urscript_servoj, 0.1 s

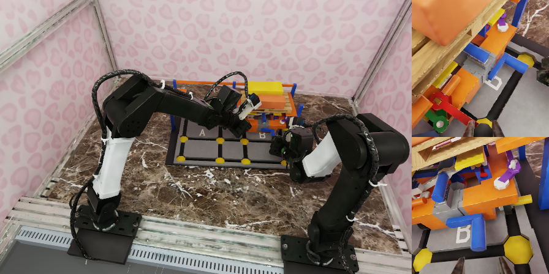R joints 14 98 20 54 0 21, 372 -203 58, 87 24 -43, 9 -94 -34, 29. L joints -43 115 77 2 6 5, 391 -86 94, 49 -60 -64, -77 -63 0, 16. Camera -278 -32 746, 67 10 -74, 15 -99 0
servoj([0.2522, 1.7064, 0.3549, 0.9398, 0.0042, 0.3734]) # right
rq_move(178) # right
servoj([-0.7480, 2.0101, 1.3440, 0.0282, 0.1001, 0.0945]) # left
rq_move(212) # left

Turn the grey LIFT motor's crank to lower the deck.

rq_move(173) # right
servoj([-0.7480, 2.0101, 1.3440, 0.0282, 0.0992, 0.0944]) # left
rq_move(167) # left
